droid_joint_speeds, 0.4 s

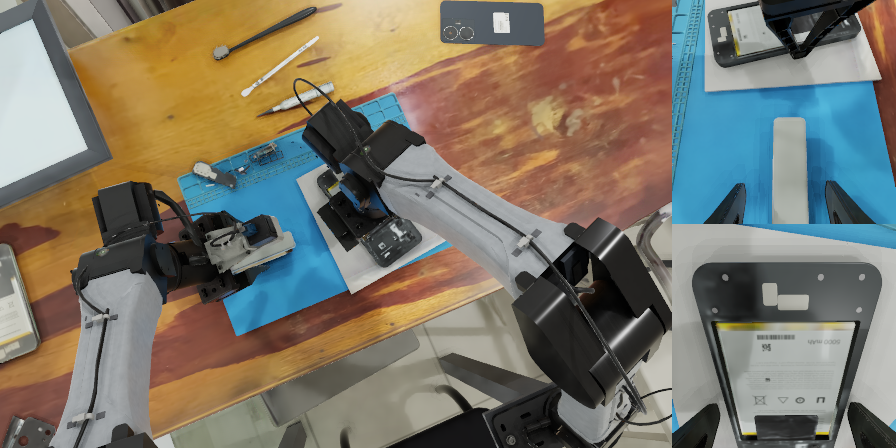R joints 21 121 86 -55 0 7, 363 -95 18, -1 -1 -100, 24 -97 1, 91. L joints -6 119 78 -45 40 83, 371 81 41, -2 -64 -76, -100 2 1, 57. Camera 244 10 790, 15 -7 -99, -39 -92 0

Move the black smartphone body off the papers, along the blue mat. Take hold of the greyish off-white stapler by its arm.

[0.00, 0.00, 0.00, 0.00, -0.01, 0.00, 0.01, -0.01, 0.00, 0.00, 0.01, 0.00, -0.01, 0.39]
